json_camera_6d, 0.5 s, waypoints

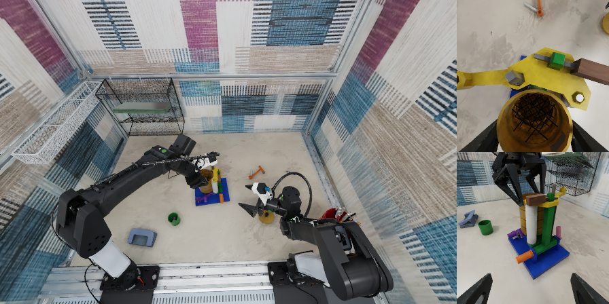R 67 179 709, -90 -22 37, 41 -70 58, 82. L -108 106 736, 45 40 80, 41 71 -58, 70. Camera 794, -1 -62 -78
{"right": {"position": [0.067, 0.179, 0.709], "rotation": [-0.131, -0.679, -0.722, 0.409, -0.701, 0.585], "gripper": 0.082}, "left": {"position": [-0.108, 0.106, 0.736], "rotation": [0.794, -0.587, -0.158, 0.406, 0.706, -0.580], "gripper": 0.070}}

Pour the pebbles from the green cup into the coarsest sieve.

{"right": {"position": [0.067, 0.180, 0.709], "rotation": [-0.131, -0.679, -0.723, 0.407, -0.702, 0.585], "gripper": 0.082}, "left": {"position": [-0.108, 0.107, 0.737], "rotation": [0.797, -0.584, -0.155, 0.406, 0.708, -0.578], "gripper": 0.082}}
